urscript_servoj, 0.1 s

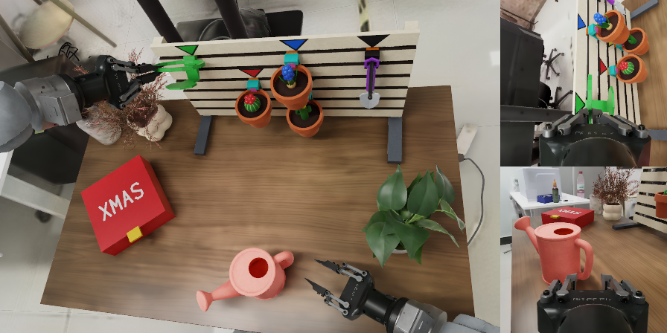R joints -2 17 -107 114 36 32 7, 252 -101 75, 39 84 -37, 91 -42 0, 38. L joints -59 -21 101 -116 -29 20 22, 568 175 345, 68 -43 -60, -65 2 -76, 7. Camera 162 -186 857, 36 28 -89, 11 -96 -26
servoj([-0.0312, 0.2998, -1.8702, 1.9895, 0.6269, 0.5504, 0.1220]) # right
rq_move(159) # right
servoj([-1.0380, -0.3587, 1.7712, -2.0307, -0.4982, 0.3519, 0.3785]) # left
rq_move(238) # left

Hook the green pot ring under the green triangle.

servoj([-0.9882, -0.2929, 1.8172, -2.1234, -0.3781, 0.3590, 0.2172]) # left
rq_move(255) # left
